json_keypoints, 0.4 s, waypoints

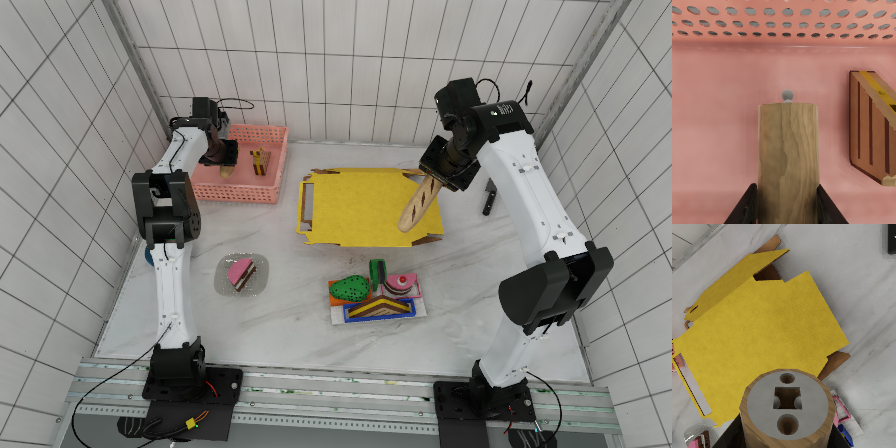R 385 -187 269, 39 6 -92, -46 -85 -25, 40. L 593 349 69, 48 -2 -88, 1 -100 3, 40. Camera -145 0 856, 56 3 -83, 5 -100 1
{"right": {"points": [337.7, -193.6, 379.3, 398.6, -161.4, 276.5, 371.3, -212.5, 261.7]}, "left": {"points": [534.9, 350.4, 174.0, 593.1, 318.8, 69.5, 592.2, 378.4, 68.0]}}

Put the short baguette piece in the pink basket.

{"right": {"points": [320.5, -241.7, 313.9, 332.7, -243.6, 194.1, 315.4, -253.6, 194.2]}, "left": {"points": [540.7, 352.4, 139.3, 601.8, 342.4, 36.0, 601.7, 362.4, 35.9]}}
